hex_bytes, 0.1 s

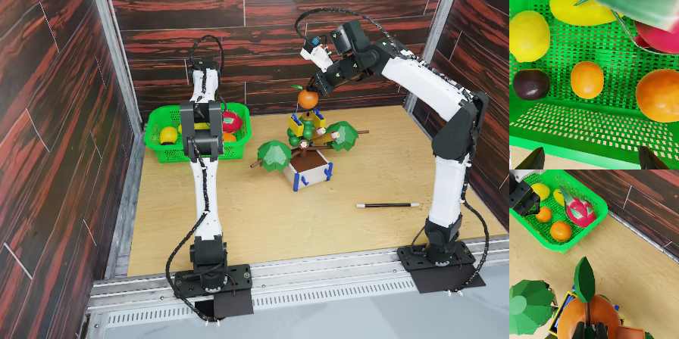R 161 502 883, -54 66 52, 67 -3 74, 9. L -177 680 945, -23 93 27, 96 19 18, 77. Camera 835, 0 68 73, 100 0 0

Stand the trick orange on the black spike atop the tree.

8008068007F67FB7F5FFF8008008008008008002C7
